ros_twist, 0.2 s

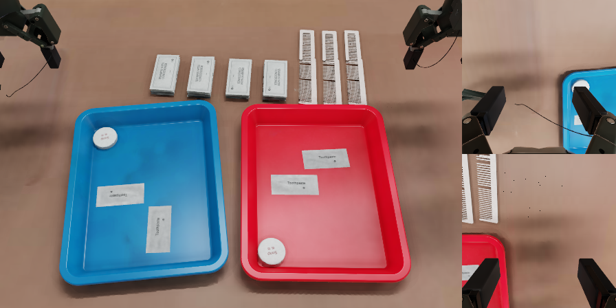R 505 -349 139, 0 0 -100, -1 -100 0, 82. L 513 346 142, 0 0 -100, -1 -100 0, 83. Camera -3 -5 702, 51 1 -86, 0 -100 -1

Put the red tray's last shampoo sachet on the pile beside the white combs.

right_twist: {linear: {x: 0.007, y: 0.001, z: -0.001}, angular: {x: 0.00, y: -0.02, z: 0.00}}
right_gripper: {position: 0.082}
left_twist: {linear: {x: 0.000, y: 0.000, z: 0.000}, angular: {x: 0.00, y: 0.00, z: 0.00}}
left_gripper: {position: 0.082}
